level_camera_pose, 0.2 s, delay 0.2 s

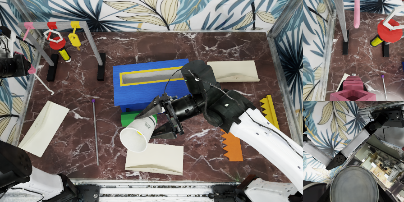R -28 544 163, -91 24 -34, 41 62 -66, 59. L -440 619 402, 2 81 58, 100 -6 4, 22. Camera 867, -2 92 40, 100 2 0
R493636291409524466541562434059 L390655351502581558600494504022

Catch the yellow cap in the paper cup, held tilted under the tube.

R492633288412524459546560435048 L388655362499578563600500501000
